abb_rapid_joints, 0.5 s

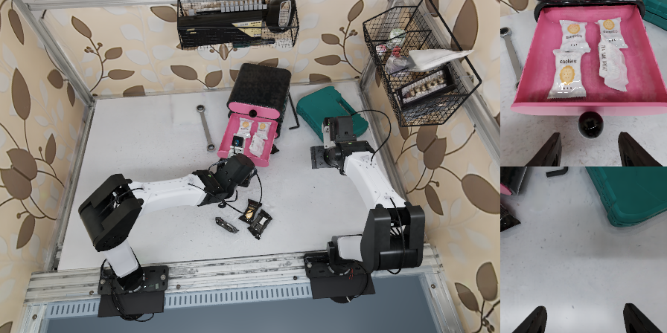R joints 0 72 50 -39 1 0, 305 -305 130, 49 0 -87, 0 -100 0, 64. L joints -58 101 61 -8 -31 -28, 307 -28 120, 74 -23 -63, -31 -95 -2, 50. Camera -193 -37 969, 50 -3 -87, -8 -100 -1
T_ROB_R: MoveAbsJ [0.1,71.9,49.6,-38.8,0.6,-0.2], vmax, fine, tool0;
T_ROB_R: g_MoveTo 64.2;
T_ROB_L: MoveAbsJ [-58.1,100.7,61.0,-7.5,-31.0,-27.6], vmax, fine, tool0;
T_ROB_L: g_MoveTo 49.9;

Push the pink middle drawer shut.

T_ROB_R: g_MoveTo 64.6;
T_ROB_L: MoveAbsJ [-53.7,110.5,66.8,-0.2,-28.5,-23.2], vmax, fine, tool0;
T_ROB_L: g_MoveTo 49.1;
